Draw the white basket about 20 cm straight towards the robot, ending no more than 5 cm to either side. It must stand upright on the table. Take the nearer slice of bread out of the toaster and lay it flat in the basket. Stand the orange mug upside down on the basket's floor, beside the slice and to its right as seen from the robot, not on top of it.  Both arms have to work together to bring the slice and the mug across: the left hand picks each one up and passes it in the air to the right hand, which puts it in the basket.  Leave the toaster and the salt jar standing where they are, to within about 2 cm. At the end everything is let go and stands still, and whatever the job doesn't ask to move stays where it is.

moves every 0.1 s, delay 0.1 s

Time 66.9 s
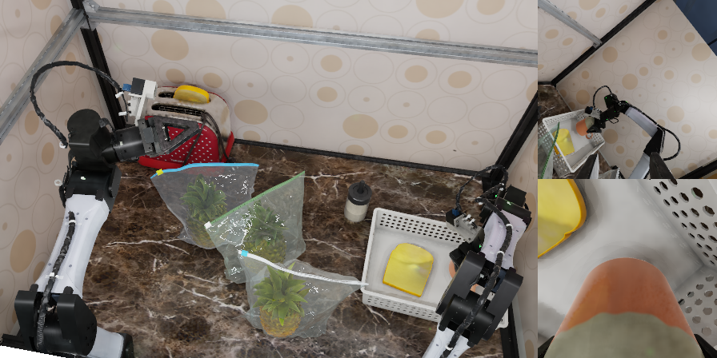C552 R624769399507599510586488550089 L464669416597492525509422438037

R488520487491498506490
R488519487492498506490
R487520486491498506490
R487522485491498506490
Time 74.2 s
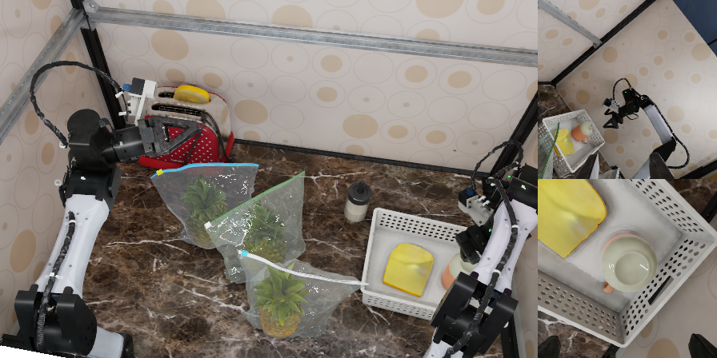C552 R618740392508599513592487537092 L464669416597492525509422438037

R500498500
hold
hold
hold
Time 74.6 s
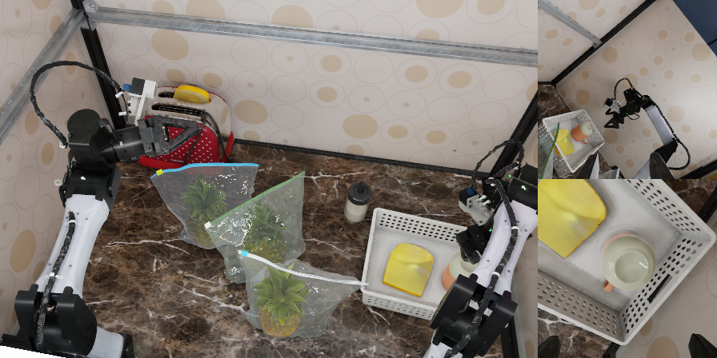C552 R618739391509599514592487537092 L464669416597492525509422438037

hold
hold
hold
hold
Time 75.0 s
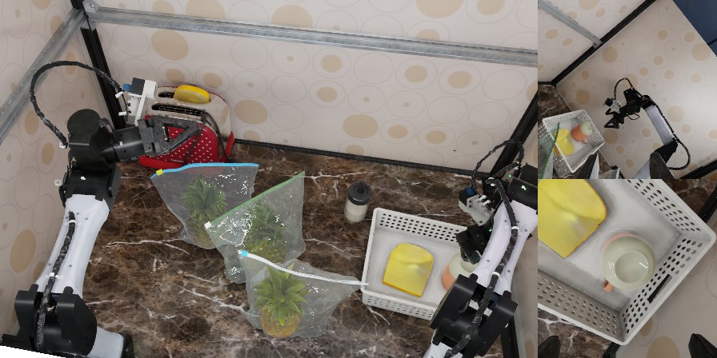C552 R618739391509599514592487537092 L464669416597492525509422438037

hold
hold
hold
hold
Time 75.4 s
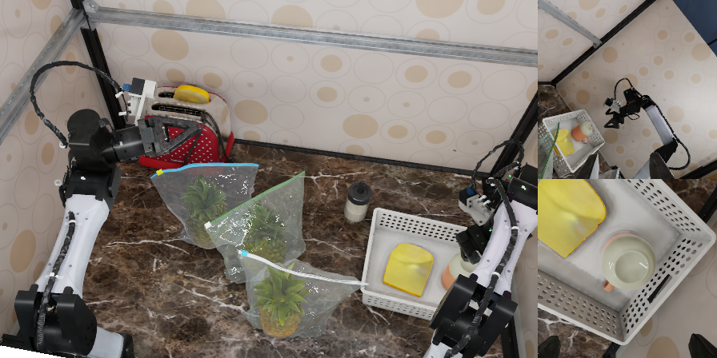C552 R618739391509599514592487537092 L464669416597492525509422438037

hold
hold
hold
hold
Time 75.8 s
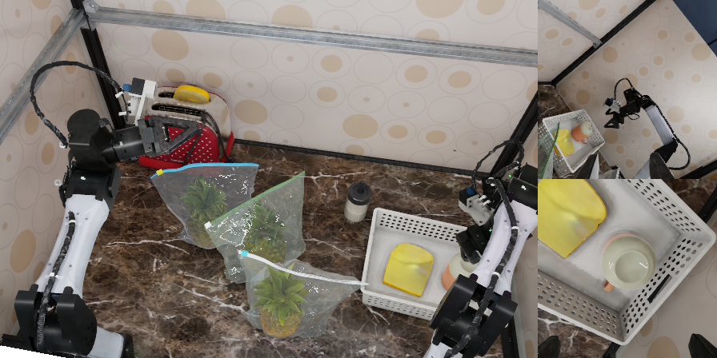C552 R618739391509599514592487537092 L464669416597492525509422438037

done
